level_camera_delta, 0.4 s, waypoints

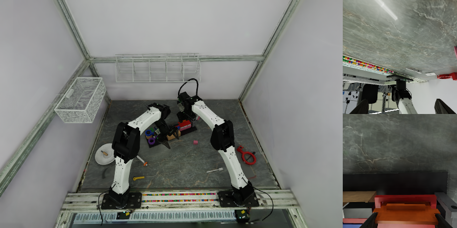R 99 781 595, -10 97 23, 92 0 39, 65. L 17 739 391, 48 77 -41, 63 2 78, 78. Camera 871, 1 77 64, 100 -1 0

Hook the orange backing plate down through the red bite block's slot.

R498507503500499500490 L500500500500500500499
